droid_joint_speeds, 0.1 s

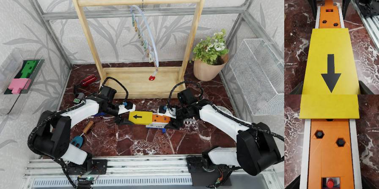R joints 24 74 41 -36 -32 -53, 209 -113 92, 7 61 -79, 99 -11 1, 73. L joints -21 87 47 -28 54 64, 226 69 110, -10 -83 -55, -99 12 0, 69. Camera -145 2 867, 56 1 -83, -2 -100 -3

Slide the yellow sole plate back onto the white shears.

[0.00, 0.00, 0.00, 0.00, 0.00, 0.00, 0.66, -0.06, 0.01, 0.01, 0.07, -0.02, -0.10, 0.31]
